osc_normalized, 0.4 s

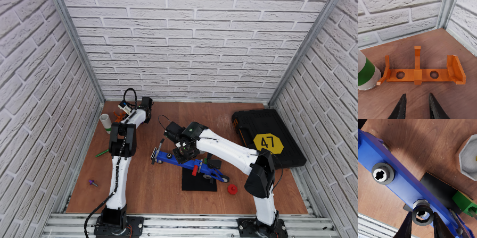R 255 31 143, 14 6 -99, 48 -88 2, 28. L 568 384 51, 33 80 -50, 92 -38 0, 29. Camera -115 66 891, 63 -1 -78, 1 -100 2

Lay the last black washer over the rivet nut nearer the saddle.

[0.002, -0.001, -0.010, 0.000, 0.000, 0.000, 1.00, 0.000, 0.000, 0.000, 0.000, 0.000, 0.000, 0.40]
